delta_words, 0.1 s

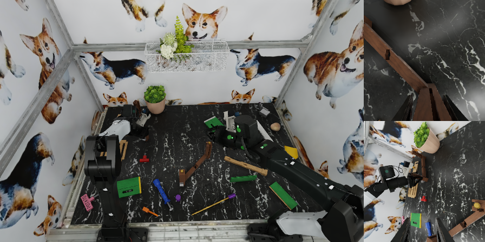R 103 632 465, -68 44 59, 62 77 15, 34. L -219 825 617, 21 86 46, 90 2 -44, 40. Camera 891, -1 76 64, 100 1 0

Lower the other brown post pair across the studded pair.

R right 0 tipaway 0 open 1 L down 4 near 3 tipaway 0
